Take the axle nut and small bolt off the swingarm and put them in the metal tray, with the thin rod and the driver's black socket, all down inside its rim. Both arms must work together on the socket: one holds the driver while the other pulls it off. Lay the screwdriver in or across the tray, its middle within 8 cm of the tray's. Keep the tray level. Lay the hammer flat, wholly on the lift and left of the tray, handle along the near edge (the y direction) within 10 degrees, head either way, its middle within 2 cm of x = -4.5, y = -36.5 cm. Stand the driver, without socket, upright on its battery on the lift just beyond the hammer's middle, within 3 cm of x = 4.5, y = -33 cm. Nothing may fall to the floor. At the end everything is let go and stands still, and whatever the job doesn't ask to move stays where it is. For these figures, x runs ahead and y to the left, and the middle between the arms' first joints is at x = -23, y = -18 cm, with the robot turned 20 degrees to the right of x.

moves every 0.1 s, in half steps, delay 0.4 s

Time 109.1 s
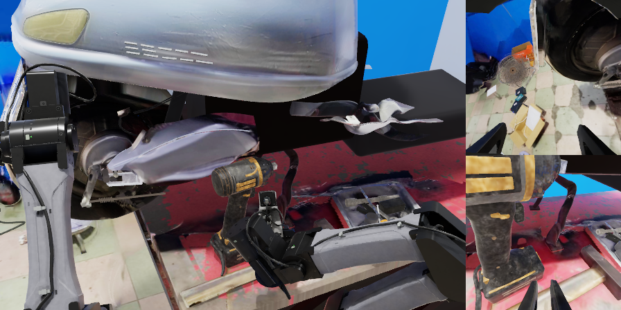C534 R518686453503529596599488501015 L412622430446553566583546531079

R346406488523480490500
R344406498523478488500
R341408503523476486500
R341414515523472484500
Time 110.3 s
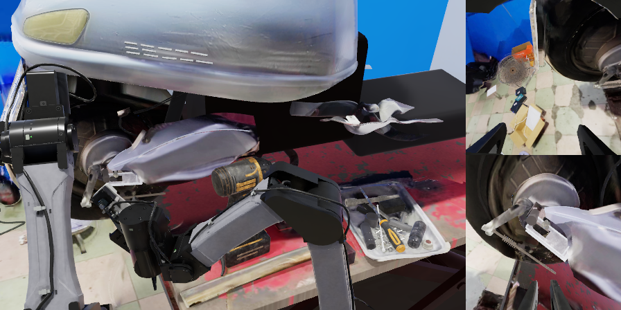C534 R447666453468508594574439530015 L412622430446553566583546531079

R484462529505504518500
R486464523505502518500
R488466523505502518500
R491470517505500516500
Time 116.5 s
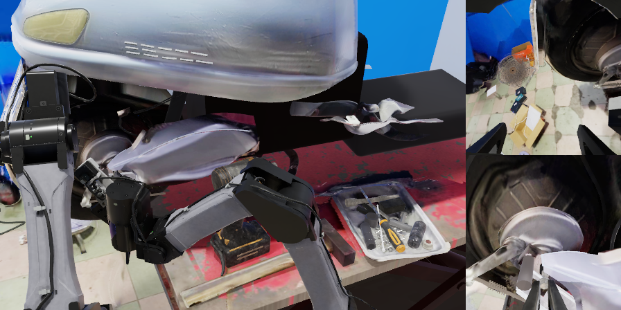C534 R439659465471500596578442523010 L412622430446552566583546531079

R500504500500498498493
R498504500500498498493
R500504500500498498493
hold
hold
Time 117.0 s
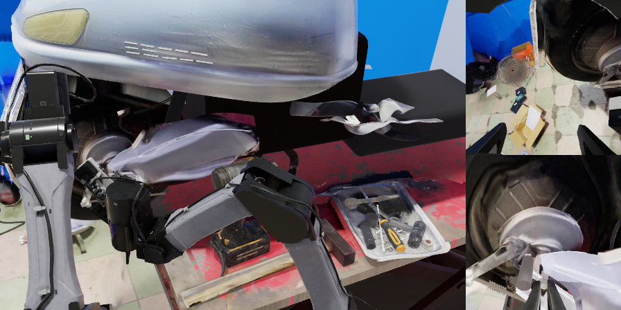C534 R439659465471499596579443523008 L412622430446552566583546531079

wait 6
R500502500503498490493
R500504500505498482493
R500504498511498463493
R500504498516500447493
R500504498521500433493
R500504498523500425493
R500504496523500421493
R500504496523500419493
R500504496525498420493
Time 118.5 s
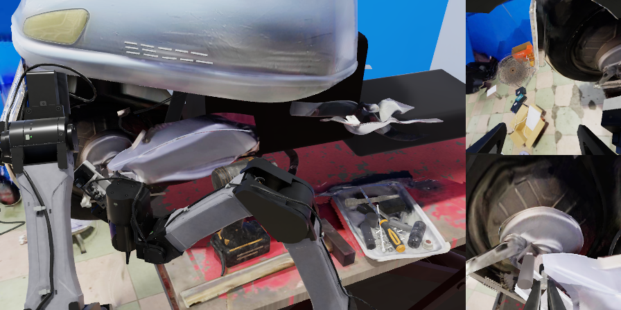C534 R439659465471499596570431520008 L412622430446552566583546531079

R500504494526498418493
R500504494526498418493
R500504494526498418493
R503504492525498420493
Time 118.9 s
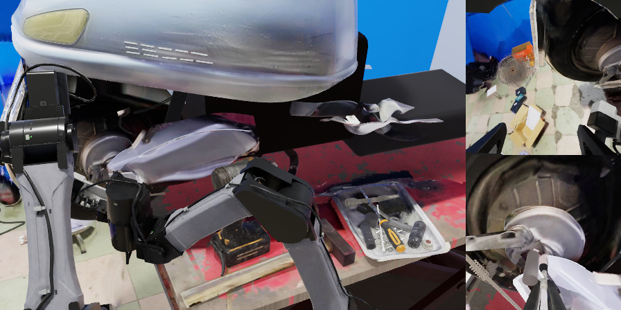C534 R438659465471499596542410512008 L412622430446552566583546531079

R503504492525498422493
R503504492523498433493
R503504492518498443493
R503504490513498461493
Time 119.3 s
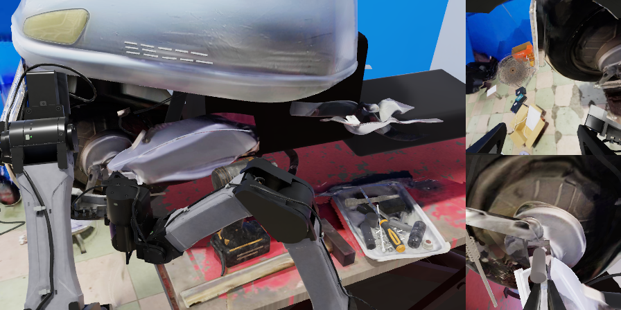C534 R438659465471499596506400501008 L412622430446552566583546531079

R503504490508496474493
R503504486505496482493
R505504482503494486493
R508504474503492488493
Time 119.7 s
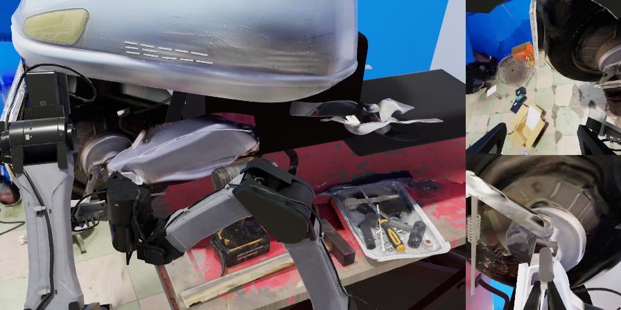C534 R438659465471499596477403492008 L412622430446552566583546531079

R510504467501492488493
R513504457501490488493
R519504451499490486493
R517504449499492488493
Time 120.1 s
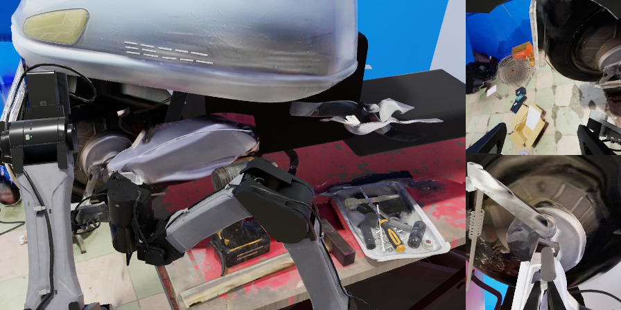C534 R438659465471498596472405490008 L412622430446552566583546531079

R517504453499494488493
R513504461499496488493
R512504465499496488493
R510504469501496488493
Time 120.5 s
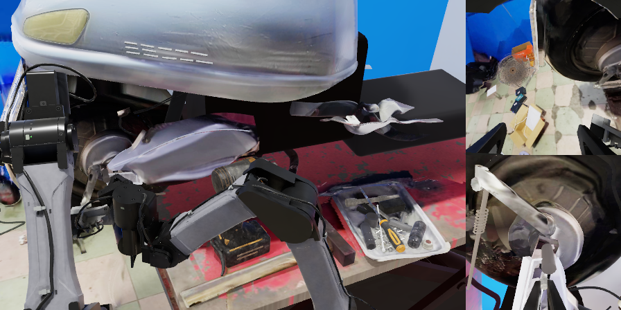C534 R439660462467498595472405488008 L412622430446552566583546531079

R510504469501498490493
R510504469501498490493
R510504471499498490493
R508500476499498492493
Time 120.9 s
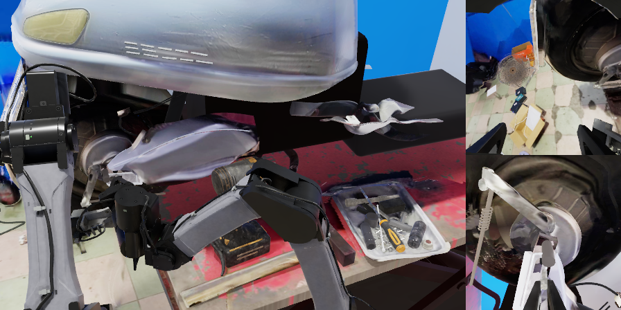C534 R440660461466498594472405488008 L412622430446552566583546531079

R511486493
R516468505502504506493
R514468507503504508493
R510478507502504506493
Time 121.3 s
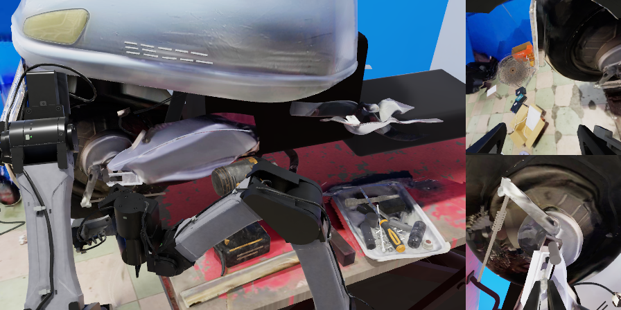C534 R440663457464501593466407488008 L412622430446552566583546531079

R506492506
R502498504
R502498504
hold
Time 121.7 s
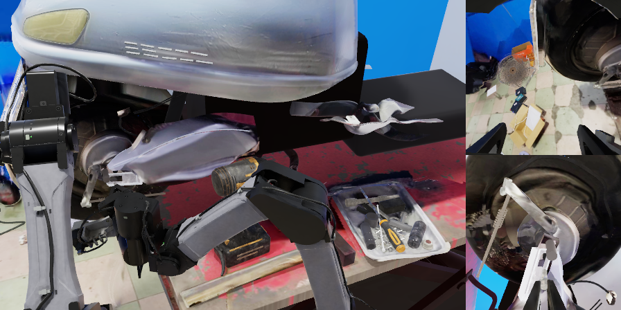C534 R440661456463501593465407487008 L412622430446552566583546531079

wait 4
R514502495496504506493
R527506488491504509493
R558518472483506517493
R585526460475508520493
R618538452464512526493
R634550449458514529493
